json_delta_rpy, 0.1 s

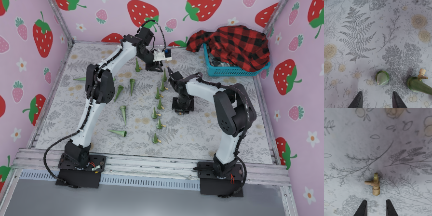R 269 -128 32, 0 0 -100, -5 -100 0, 22. L 493 -12 102, 12 -60 -79, -99 -8 -10, 35. Camera -186 -38 876, 49 1 -87, 6 -100 2

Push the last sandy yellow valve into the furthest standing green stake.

{"right": {"position": {"x": -0.4, "y": -0.2, "z": -3.7}, "grip": 0.24}, "left": {"position": {"x": -0.1, "y": -2.4, "z": -11.0}}}
